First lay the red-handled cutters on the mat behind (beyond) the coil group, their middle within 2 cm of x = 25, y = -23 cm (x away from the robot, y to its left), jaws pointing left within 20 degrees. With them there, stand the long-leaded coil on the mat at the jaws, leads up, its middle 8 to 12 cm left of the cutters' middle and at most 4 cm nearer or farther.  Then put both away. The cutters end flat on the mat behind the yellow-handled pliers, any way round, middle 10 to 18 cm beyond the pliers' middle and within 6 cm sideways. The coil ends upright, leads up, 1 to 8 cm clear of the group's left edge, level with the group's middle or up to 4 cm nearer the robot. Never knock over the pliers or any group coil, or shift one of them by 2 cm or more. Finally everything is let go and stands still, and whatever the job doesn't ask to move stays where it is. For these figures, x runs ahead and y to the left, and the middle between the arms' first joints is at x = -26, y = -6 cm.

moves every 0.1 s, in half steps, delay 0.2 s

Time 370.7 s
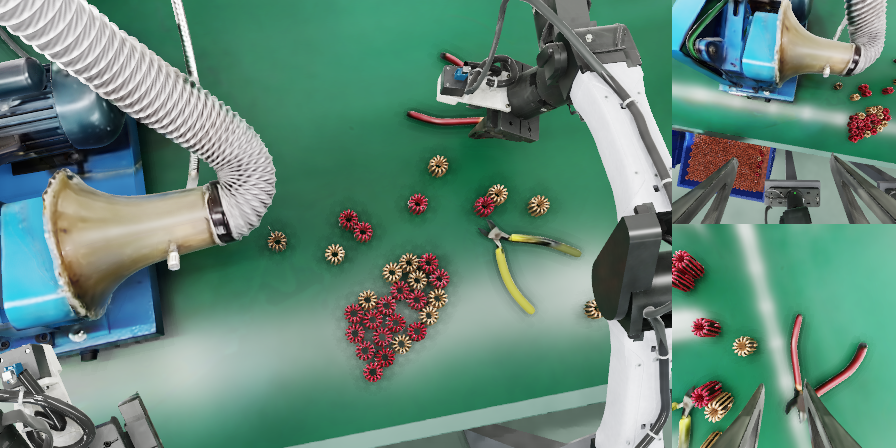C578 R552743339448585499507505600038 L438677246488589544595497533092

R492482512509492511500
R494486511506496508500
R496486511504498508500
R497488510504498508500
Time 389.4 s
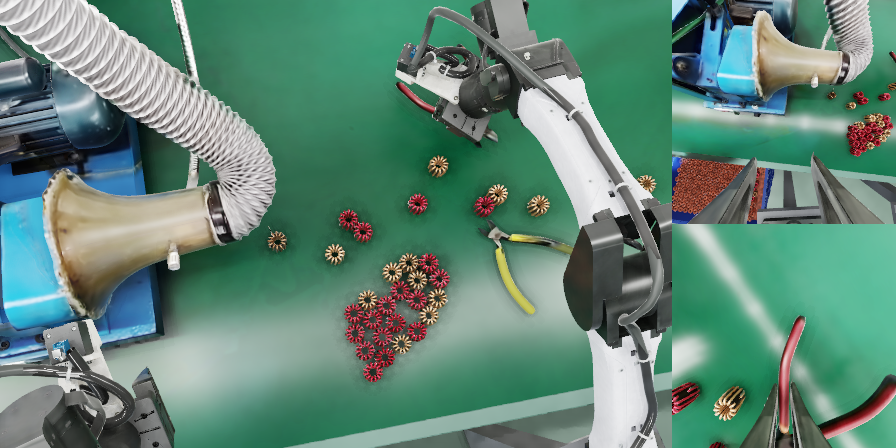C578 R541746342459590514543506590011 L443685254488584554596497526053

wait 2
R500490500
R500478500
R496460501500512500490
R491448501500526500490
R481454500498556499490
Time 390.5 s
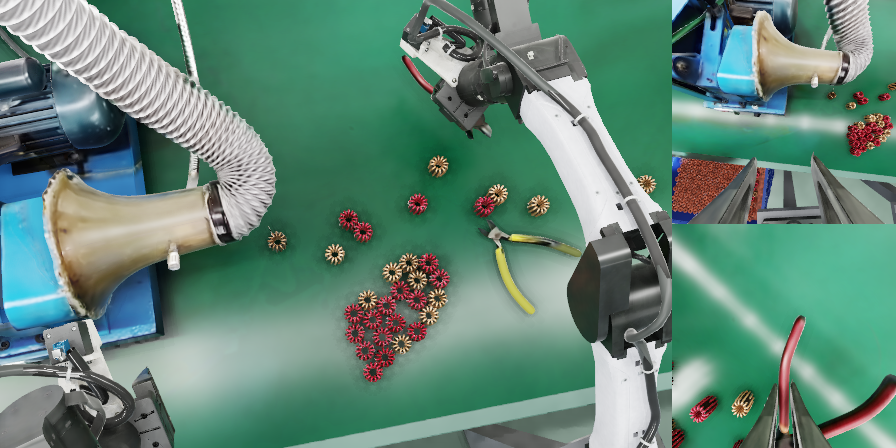C578 R538737344461588527566505575011 L443685254488584554596497526053

R482522490488622498490 L515524519508504501500
R486516498494626498490 L539558537516506501500
R484514503499628497490 L557584554525508502500
R482518511501622498490 L571608562527508500500
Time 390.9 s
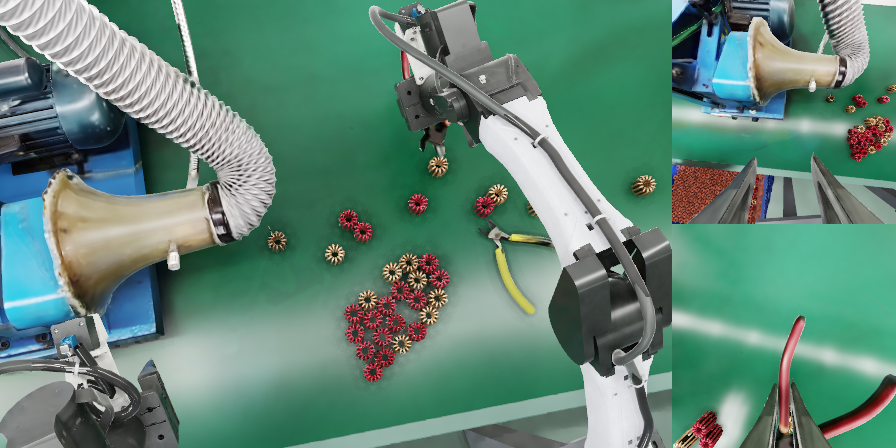C578 R529735340477590538594511532011 L445687258488580559597497524053

R487536508501618496490 L571620562525506500500
R496552507502594492490 L571626562525504500500
R501556509505572491490 L569628562525502502500
R508574507504544487490 L566636563522500503500
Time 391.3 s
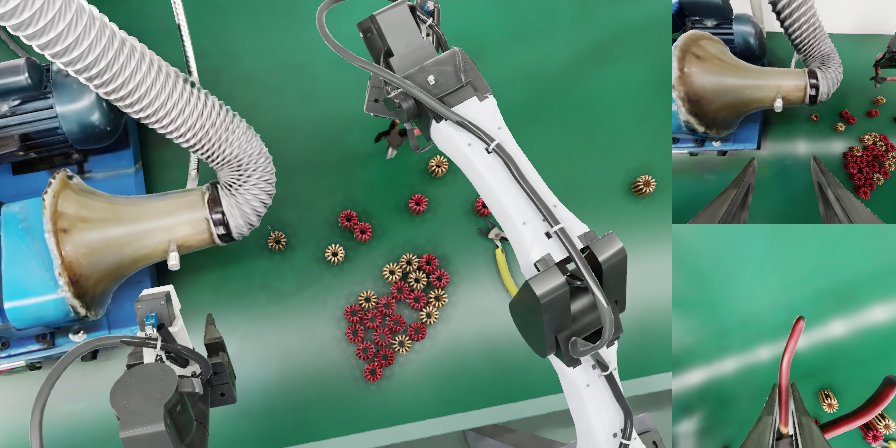C578 R521733339499591542596512476011 L458702271493564577599495513053

R511590504502526482490 L563646560520500504500
R511602499498514479490 L558644556517498507500
R512614489495508477490 L553642552514498509500
R512606483493504477490 L535616536508496509500
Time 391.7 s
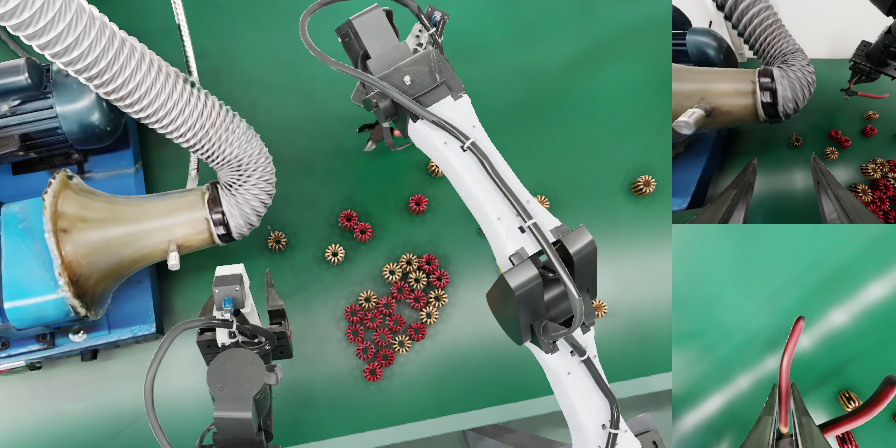C578 R520738342507590544588515455011 L472718285497542591600494506053

R513590479492502479490 L519592521502496507500
R510570482494502479490 L502550507498494506500
R510556482495502482490 L497528501496496505500
R509552484495502482490 L495510503
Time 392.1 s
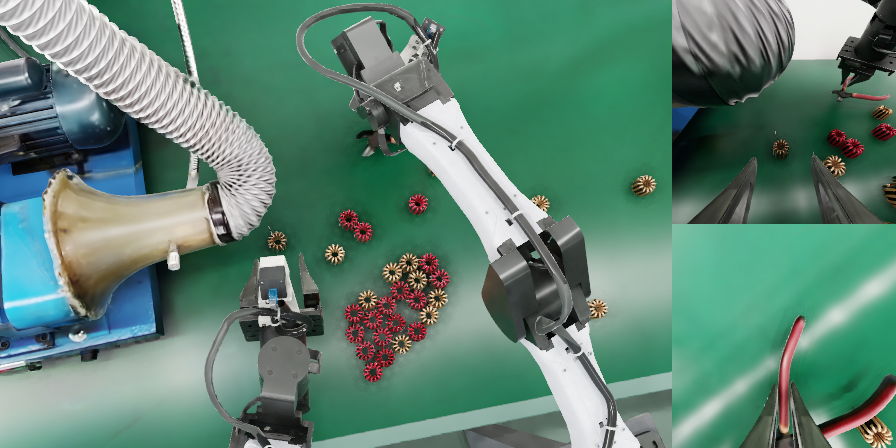C578 R520746342510590543587512453011 L480734292497534594600497505053

R509552484495500482490 L497510503
R509550484495500482490 L497510503
R509550484495500482490 L497510503
R509546484495500484490 L499506504
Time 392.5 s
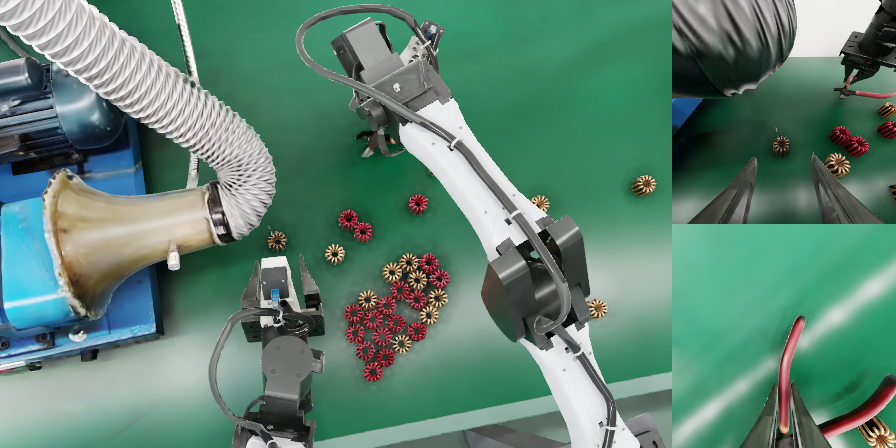C578 R520747342511590543587512452011 L480735291495534594600497506053

R509532490497500489490 L499502504
R507512498500500494490 L501498504
R506498502 L501498504
R506498502 L501496504
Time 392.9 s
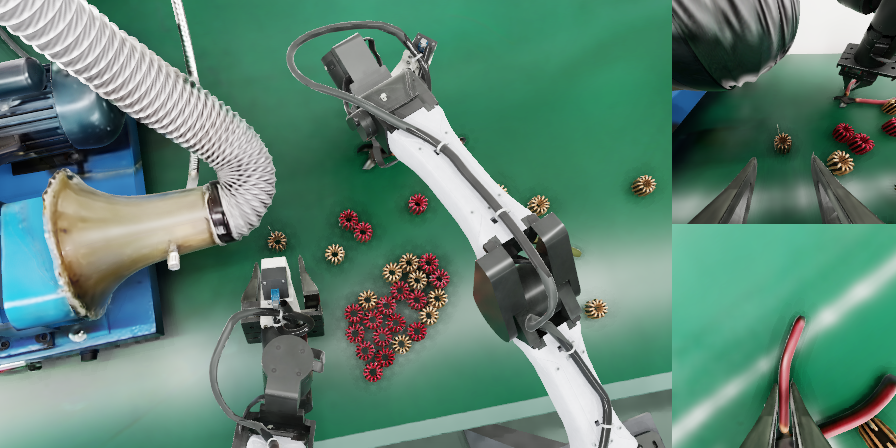C578 R520753340517590540588505453011 L479737291495535593600498506053

R504498501 L501496504
L501494504
L501496503
hold
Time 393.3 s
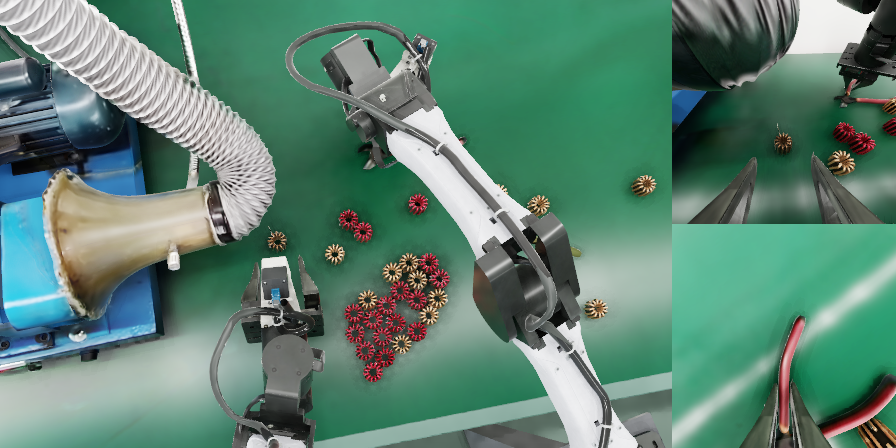C578 R520754340518590541588504453011 L479737291494535593600499506053

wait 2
R498498499500500500527
R500498500500500500527
R500498500500500500519
hold
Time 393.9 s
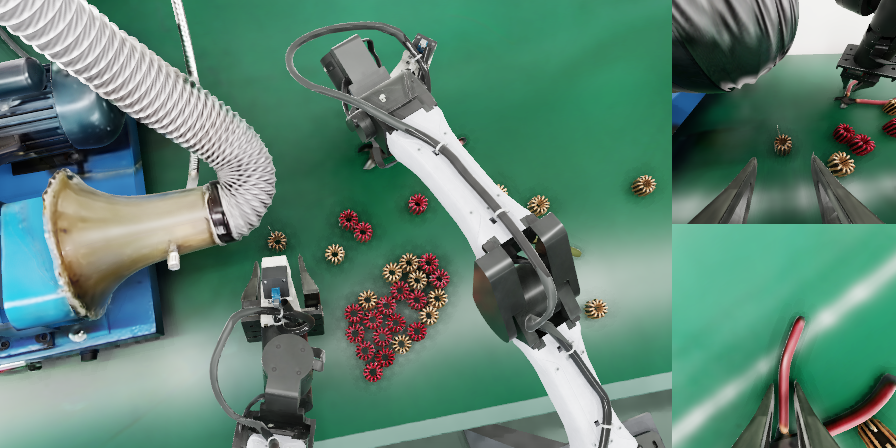C578 R521754340518589541588504453027 L479737292494535593600499506053

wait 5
R498486499501500503500
R497476501
R498454499504500508500 L499512510498500499500
R495432503507498513500 L496526520496498499500
R493426496499494531500 L495542530494498500500
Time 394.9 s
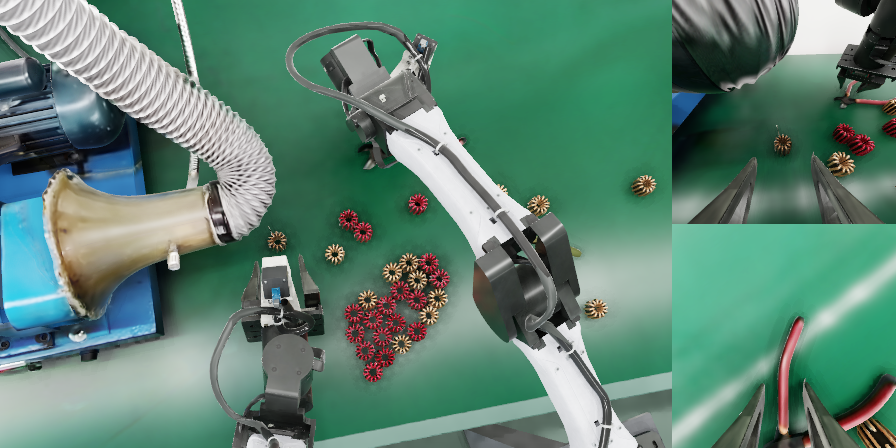C578 R521754340518589541588504453037 L479736292495535594600499506053

R489422496491492549500 L490550532492496499500
R491430495479488567500 L488540532494496500500
R492442491471484577500 L488530530
R485456487474482569500 L488522519
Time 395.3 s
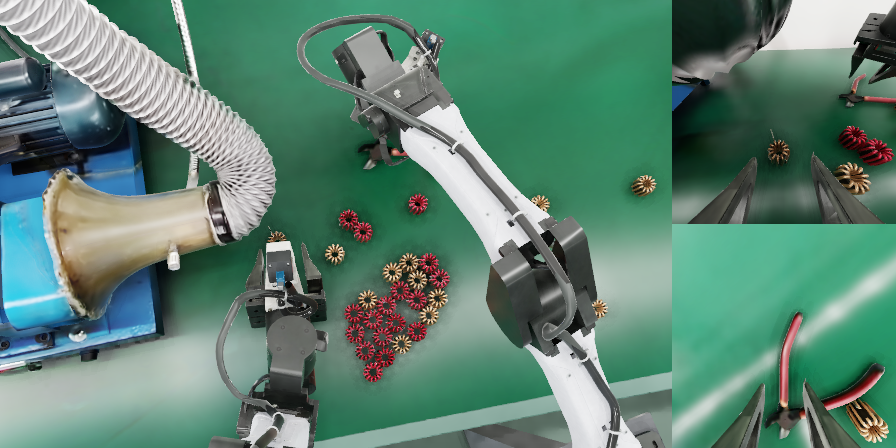C578 R520747338506592538587513453037 L480742297494537593600499506053

R476460484481482559500 L486520512
R467462483489484541500 L484516503
R470460488498488527500 L485512502
R478458495503492518500 L486512498
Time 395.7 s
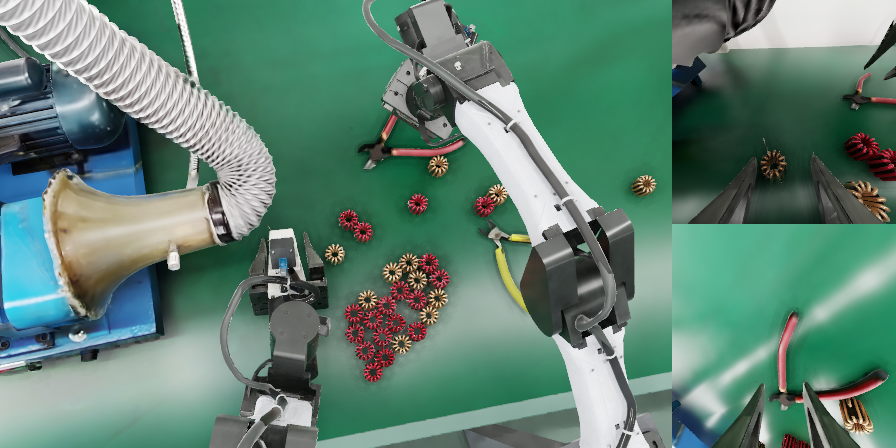C578 R523744338479595525582531452037 L481744301494537593600499506053

R487460500505494512500 L486512498
R491460501505496510500 L486512498
R491460503505496510500 L486512498
R495464503506496508500 L490510499
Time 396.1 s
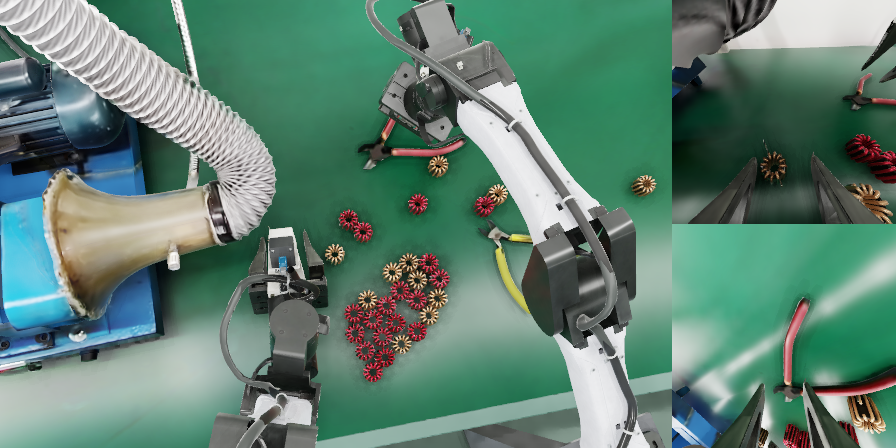C578 R521744337473594522582535454037 L480744301494537593600499507053

R497476503505498506500 L494508498
R501492503 L498506499
R504504501 L499504497
R504510499
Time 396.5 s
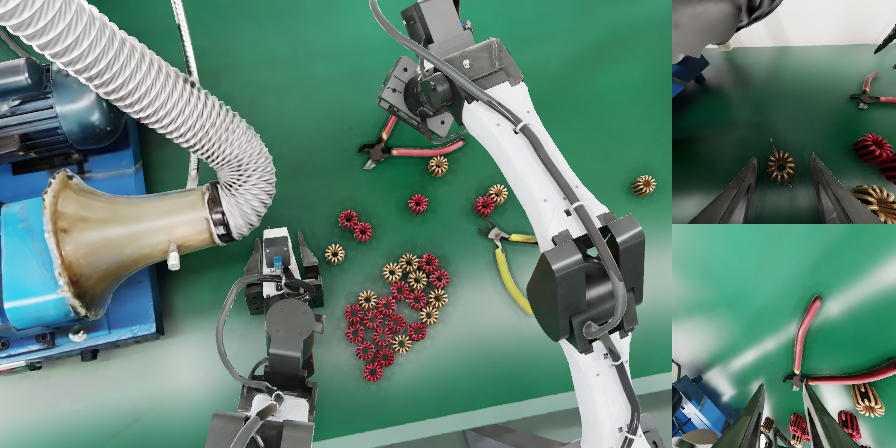C578 R520738337468592525581540456037 L479745301493538592600499508053

R504508499
R503508499
R500504500
hold
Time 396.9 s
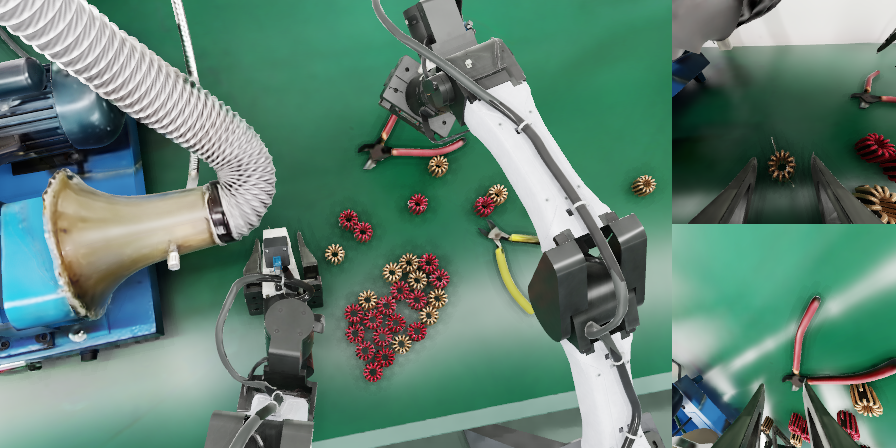C578 R520739337468592524581539456037 L478745301493538592600499508053

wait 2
L501500498500500500495
L503500499500500500495
L501500498500500500490
L500500500500500500490
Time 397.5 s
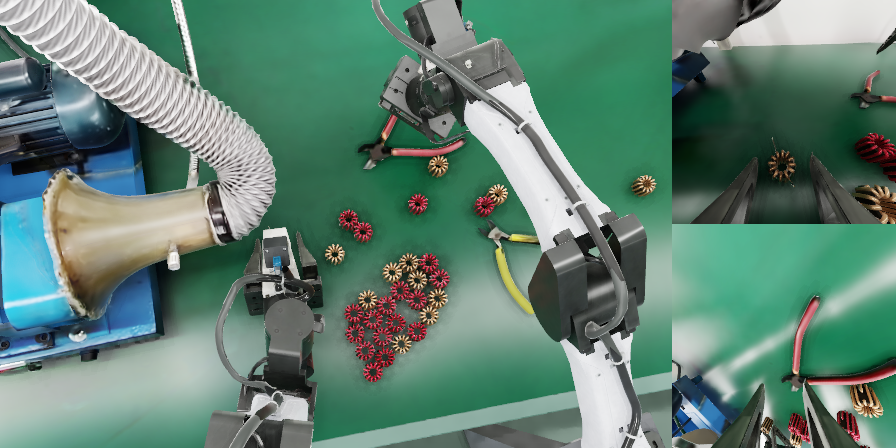C578 R520739337468592524581539456037 L478745301493538592600499508051

L500500500500500500490
L500500500500500500490
L500500500500500500490
L501500498500500500490
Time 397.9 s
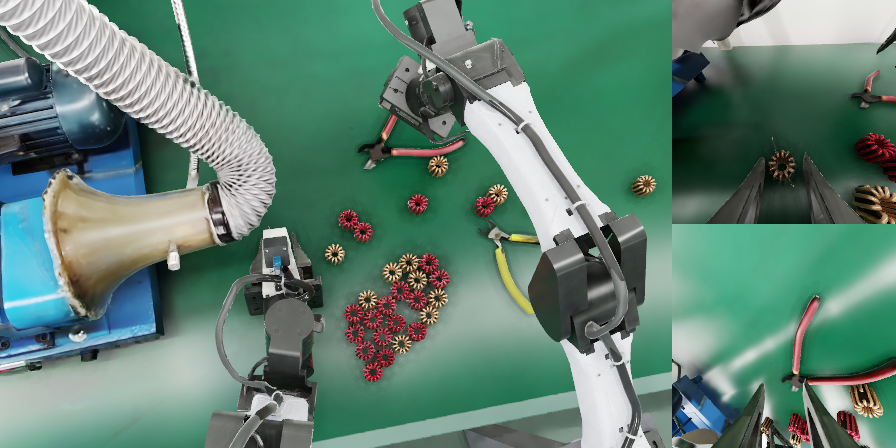C578 R520739337468592524581539456037 L478745301493538592600499508037

L500500500500500500490
L502500501500500500490
L503500499500500500495
L500500500500500500495
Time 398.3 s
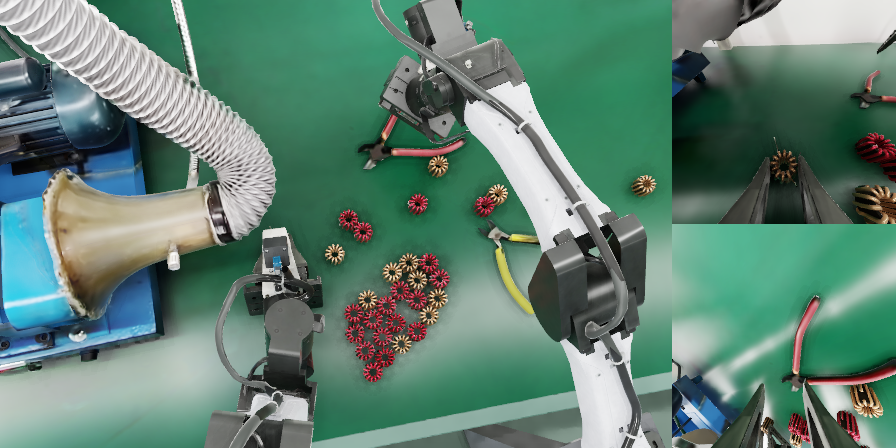C578 R520739337468592524581539456037 L478745301493538592600499508027

L500500500500500500495
L502500501500500500505
L501490496
L502482494504500499500
L502454488509500499500
L504428482515500498500
L510406482518500497500
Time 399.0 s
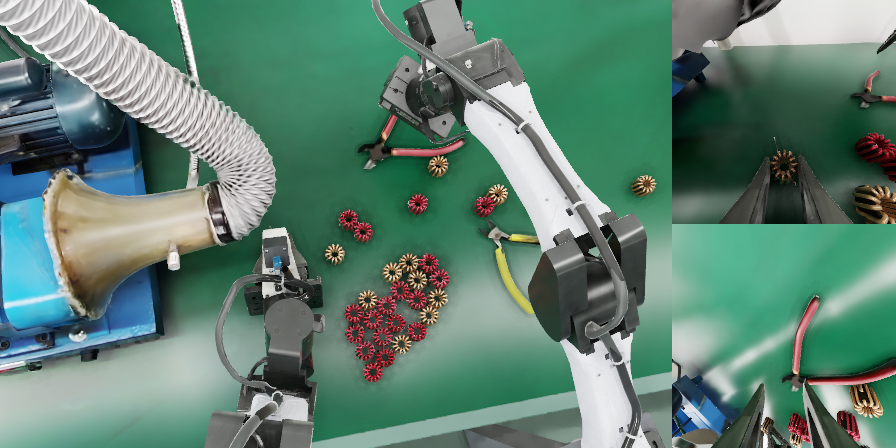C578 R520739337468592524581539456037 L478745301493538592600499508026

L514400488518500497500
L546416513499498496500
L581430536480498496500
L599422590479494493500
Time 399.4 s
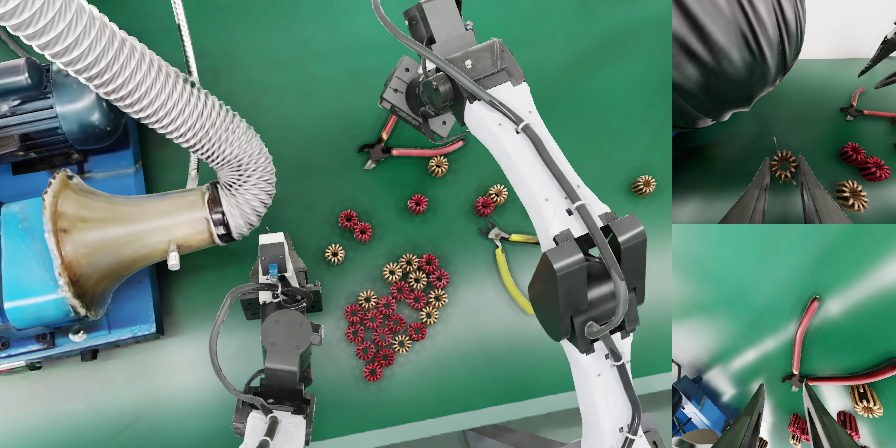C578 R520739337468592524581539456037 L479736298493536593600499508026

L598398634486488491500
L570414650492484491500
L547458643490486493500
L524498610491488495500
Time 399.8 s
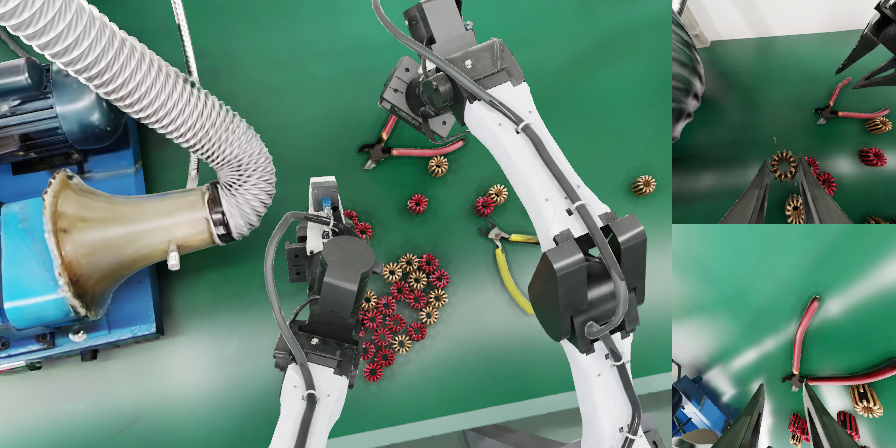C578 R520739337468592524581539456037 L495730312495556582600500506027

L516504589495492496500
L507520557501498496500
L502534540508502496500
L494554525508506496500
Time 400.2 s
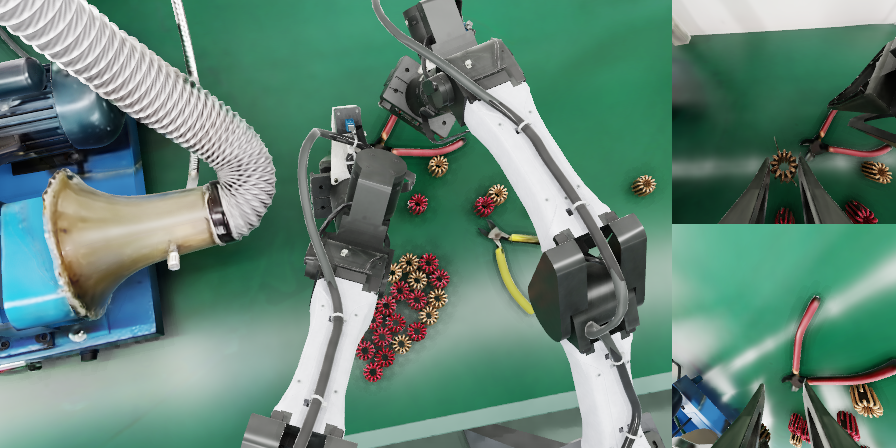C578 R520739337468592524581539456037 L501732330493564577600500509027

L488570517503508499500
L489576503496508501500
L491578495492506504500
L495556494493504502500
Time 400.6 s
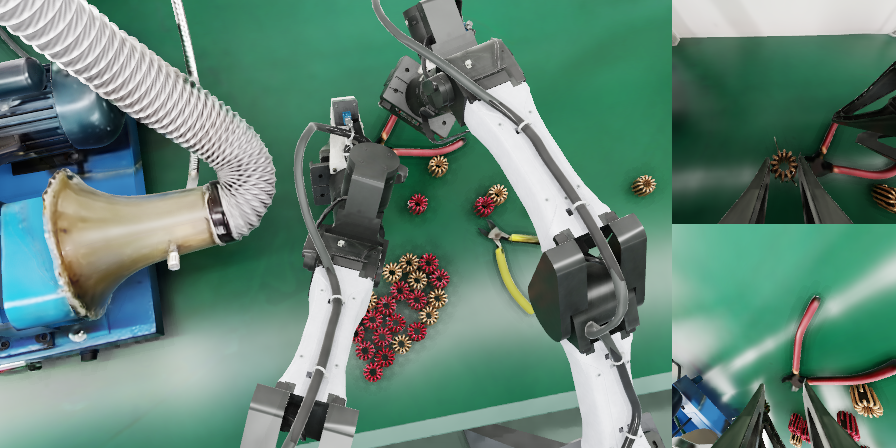C578 R520739337468592524581539456037 L501738335496559580600497508027

L495538496495502503500
L495520496
L494514498
L494512498
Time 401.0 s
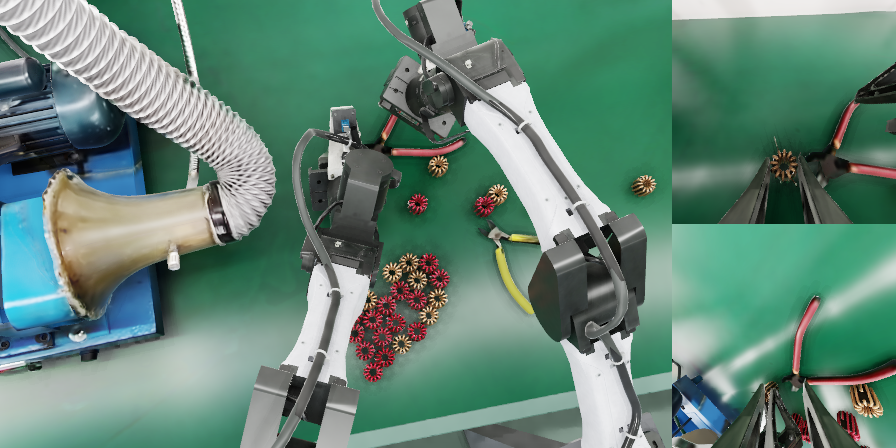C578 R520739337468592524581539456037 L501745334497562578600498506027

L494512498
L494512498
L494512498
L494512498
L495510496
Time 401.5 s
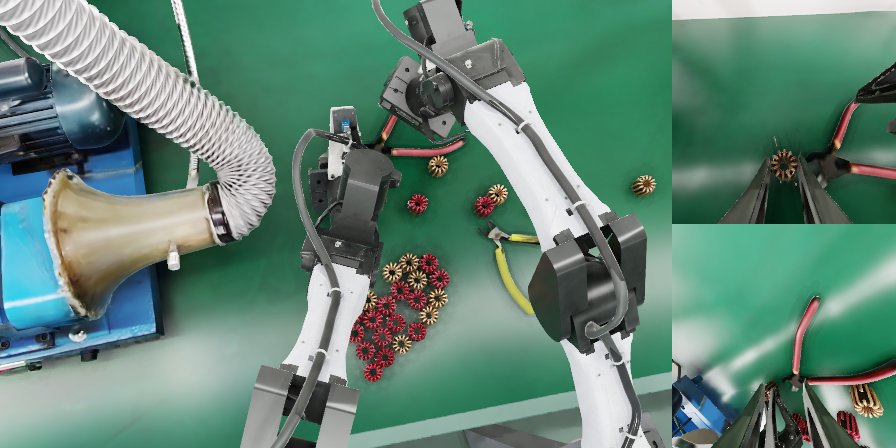C578 R520739337468592524581539456037 L501745335497562579600498506027

L497506497
L497506497
L499506497
L499506497
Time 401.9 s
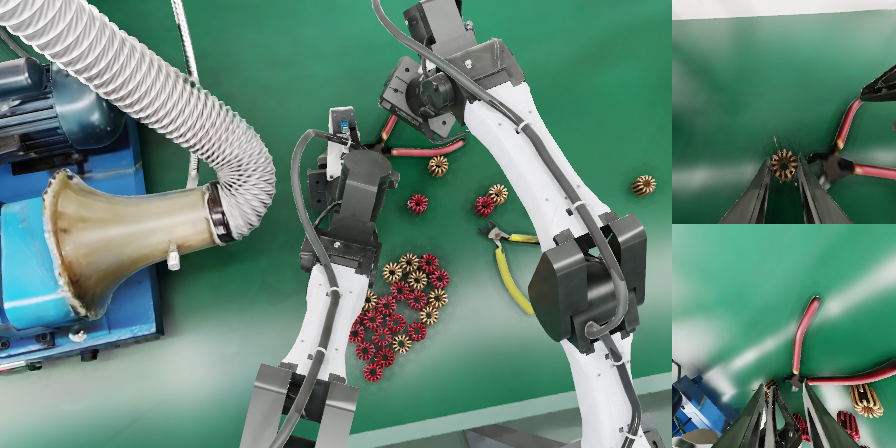C578 R520739337468592524581539456037 L500746335497562579600498506027

L499506497
L499506497
L499506497
L499506497
L499506497
L499506497
L499504497
L499504497
L499504497
L499504497
L499504497
L499504497
L499504497
L499504497498500499515
L499504497498500499515
L499498502500500500509
L508482509505502497500
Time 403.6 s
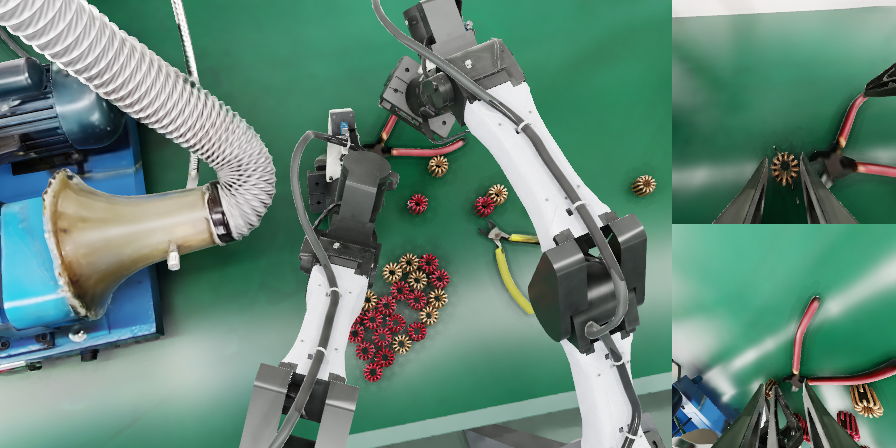C578 R520739337468592524581539456037 L500748334496563577600499506036

L509476511507502498500
L507478511507502498500
L508468509507502498500
L507462504507502498500
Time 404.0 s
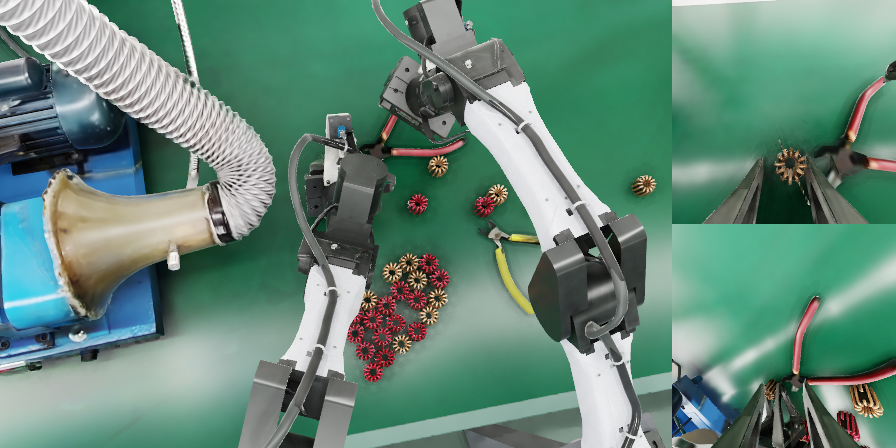C578 R520739337468592524581539456037 L499750333496564576600499506040

L506440487498510499500
L507418471488516498500
L508410469484522497500
L507408479487524494500
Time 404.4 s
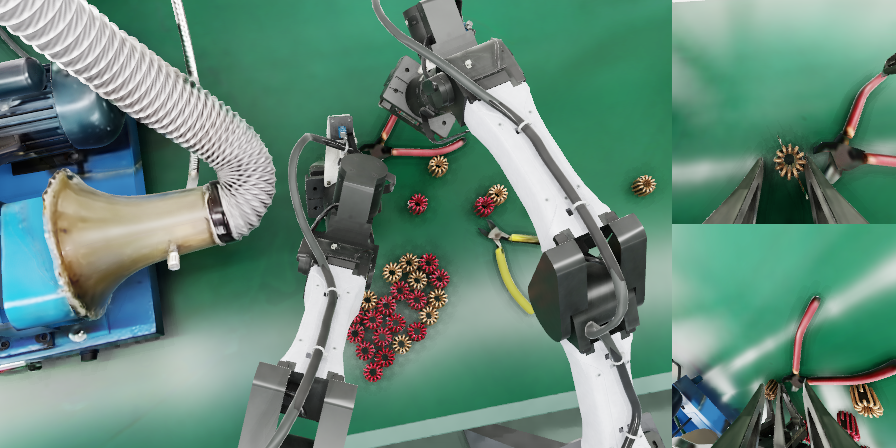C578 R520739337468592524581539456037 L500750331497568573600500504040

L507424498497518495500
L510432516508512494500
L512436521514506496500
L510436520514504496500
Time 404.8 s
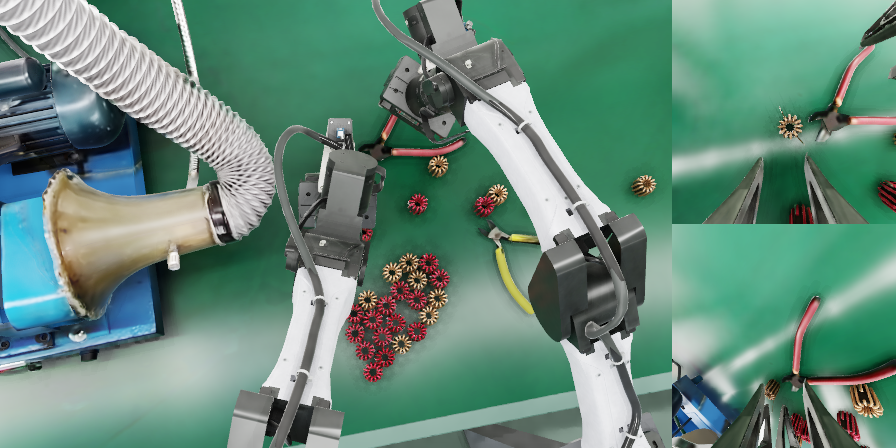C578 R520739337468592524581539456037 L500747325504578563600499495040

L507436519514502496500
L506436521514502496500
L505442518511500497500
L503460511509500499500
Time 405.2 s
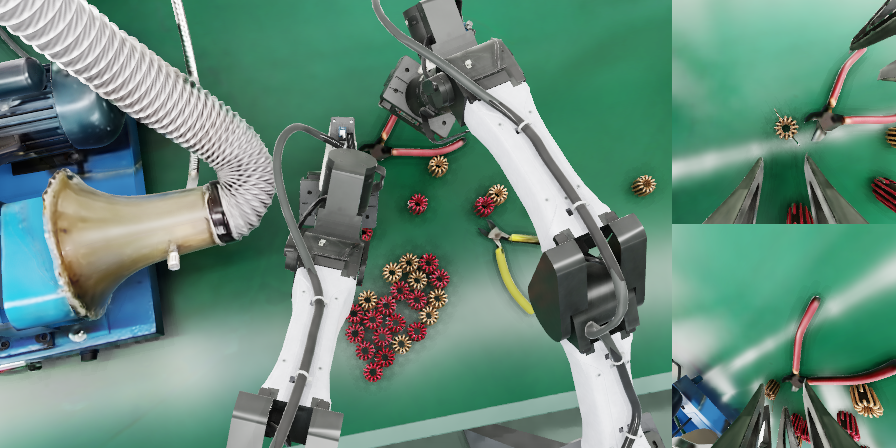C578 R520739337468592524581539456037 L500745325506577564600498493040

L501486504
L499504497
L499510497
L499510497
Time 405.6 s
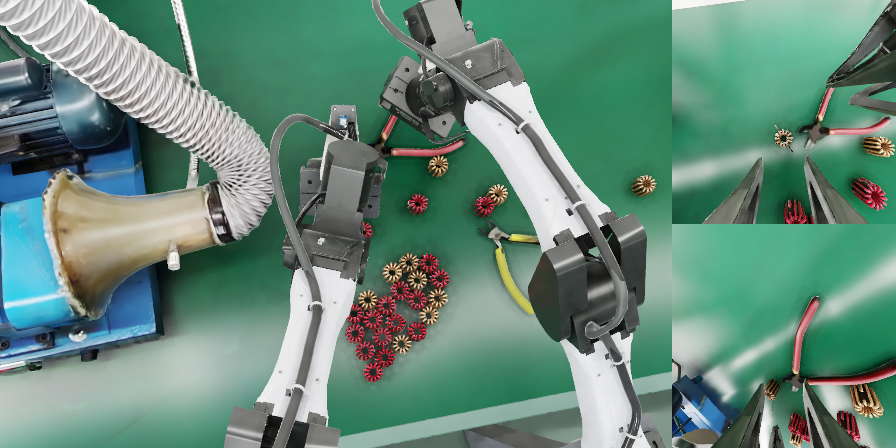C578 R520739337468592524581539456037 L501737328507573568600497493040

L499510497
L499510497
L499510497
L499510497
L499510497
L499510497
L499510497
L499510497
L499510497
L499510497
L499510497
L499510497
L499510497
R501508503498500499500 L499510497
R503518505 L499510497
R505538510494500498500 L500526500496500501500
R509558511490500497500 L499538504493500502500
R510554507490500497500 L499538504493500502500
R512544502492500498500 L500532513
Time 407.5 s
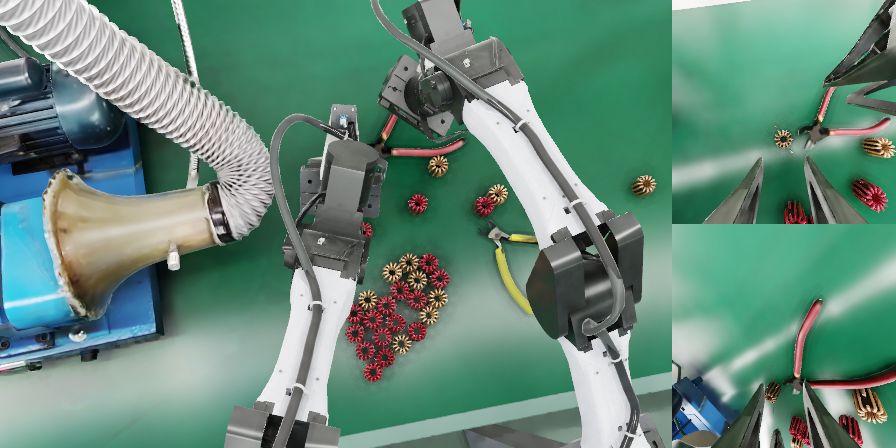C578 R520741338468592524581539456037 L501738328507573568600497492040

R511528506 L502518521
R510524507496500499500 L502512528
R511526506 L503502530
R511530504 L502492532505498497500
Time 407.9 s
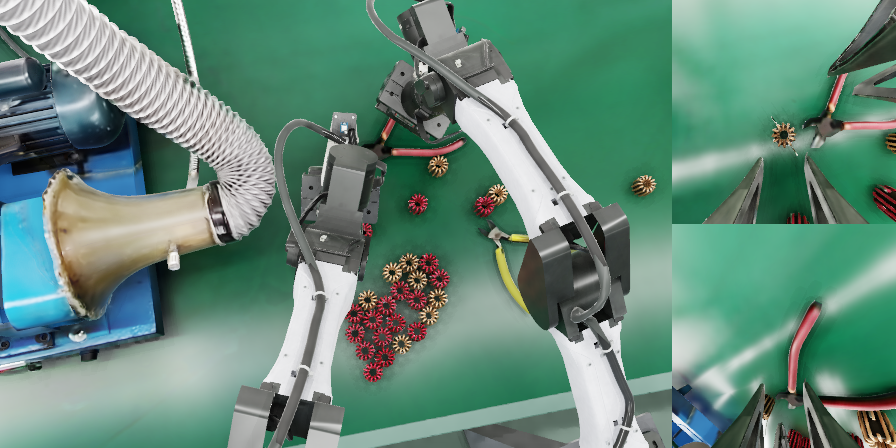C578 R520746338470593521581537455037 L501747327506577564600498492040

R512526502 L502486534507498498500
R512526502 L501484536507498498500
R512528502496500499500 L500490532505498497500
R511532497494500498500 L499492529
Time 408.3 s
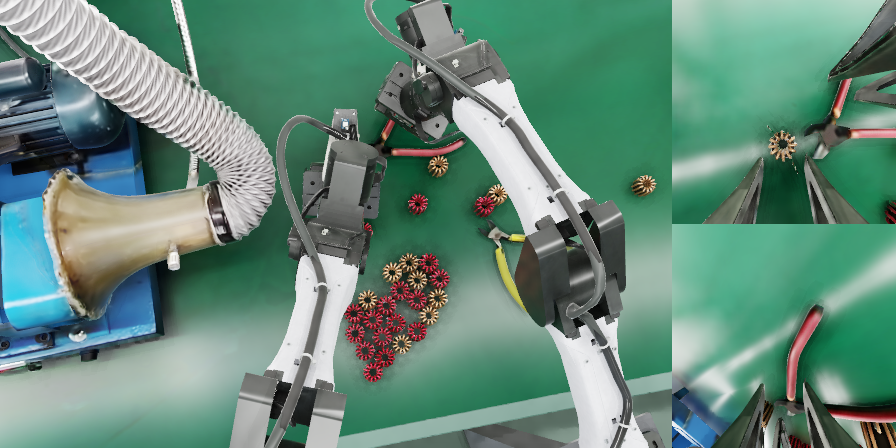C578 R519748339470593521581536454037 L501749330506577564600498492040

R514536496492500498500 L498492525
R513530498492500498500 L500490521
R513524500 L501486517
R512516502 L502484515
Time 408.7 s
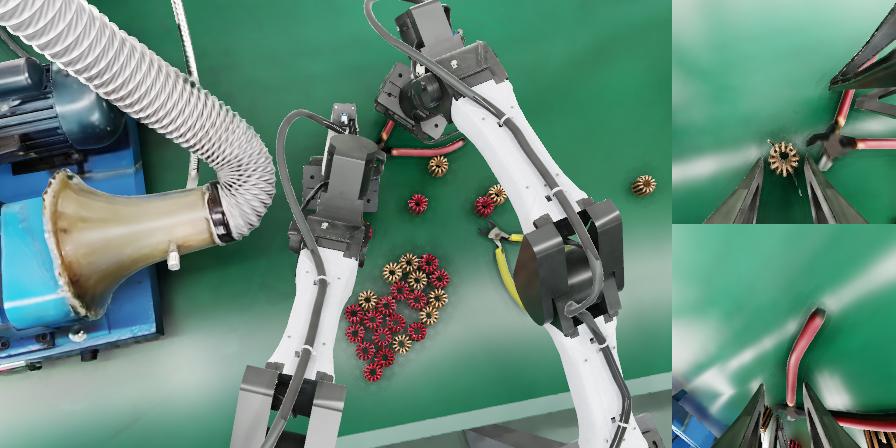C578 R519750339470593520581536454037 L501750332506576565600498493040

R511514499 L502484515
R511514499 L502484515
R513514500 L500486513
R511514499 L500494506
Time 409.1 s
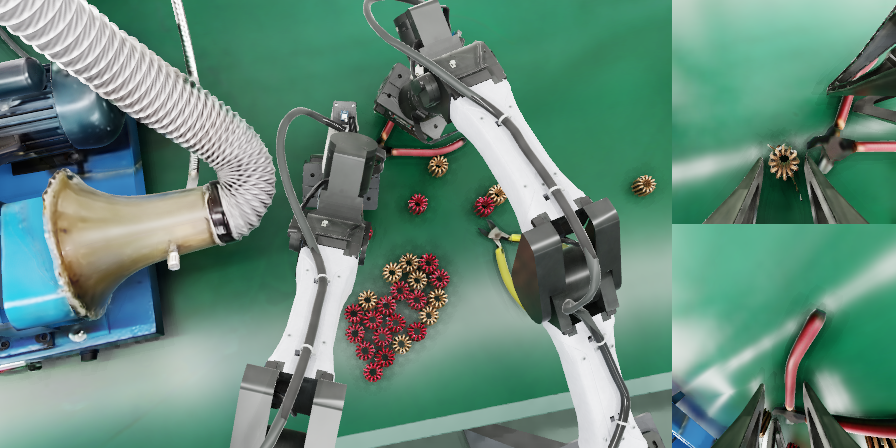C578 R519751339470593520581536454037 L501749333506576565600498493040

R509514499
R508514496
R506512495
R506512495
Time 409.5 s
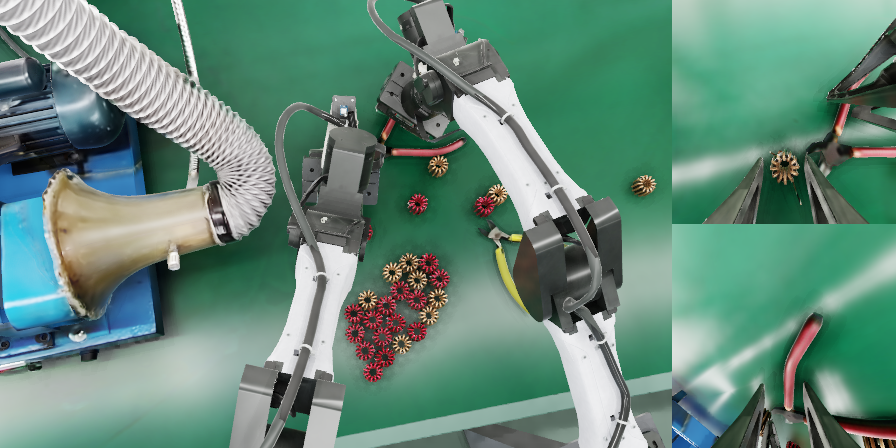C578 R520751340469593519581536454037 L501748334506575566600498493040

R506512495
R506512495
R506512495
R504512495499500497494 L500500500502500501494
R504512495499500497494 L500500500502500501494
R504512495499500497488 L500500500500500500488
R501510496499500497488 L500500500500500500488
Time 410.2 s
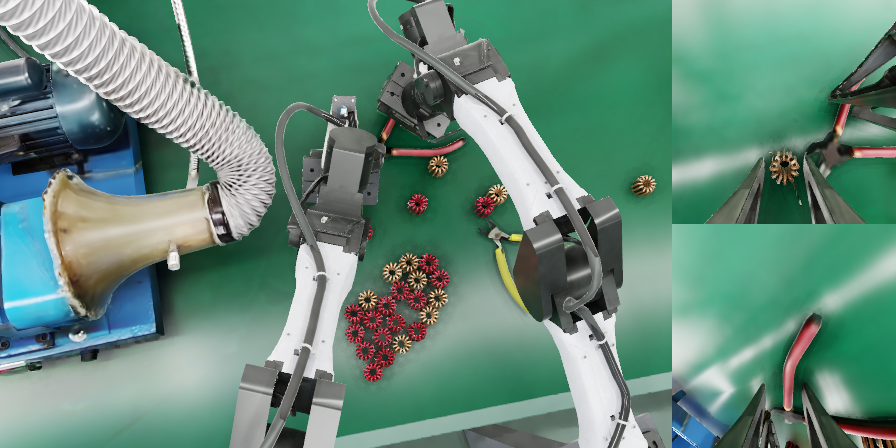C578 R520751340469593519581536454034 L501748334506575566600498493037

R499508496499500497488 L500500500500500500488
R497506495499500497488 L500500500500500500488
R495506496501500498490 L500500500500500500494
R495504496501500498493 L500500500500500500494
